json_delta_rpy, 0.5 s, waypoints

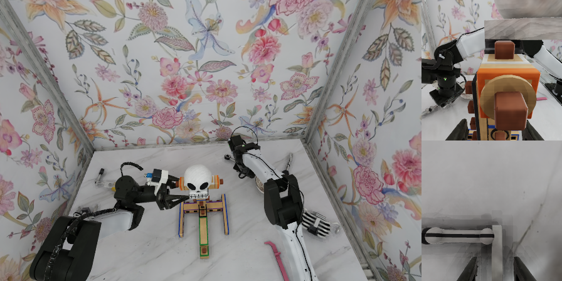R 536 -223 20, 29 -29 -91, -61 -79 6, 36. L 339 47 223, 0 -100 5, -100 0 0, 54. Camera -60 -28 866, 70 -3 -72, -6 -100 -2

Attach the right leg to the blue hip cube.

{"right": {"position": {"x": 0.4, "y": -1.1, "z": 2.2}, "rotation": {"roll": -0.4, "pitch": -0.3, "yaw": 0.1}, "grip": 0.00}, "left": {"position": {"x": -0.1, "y": -0.2, "z": -0.1}, "rotation": {"roll": 0.0, "pitch": -0.1, "yaw": -0.1}, "grip": 0.57}}
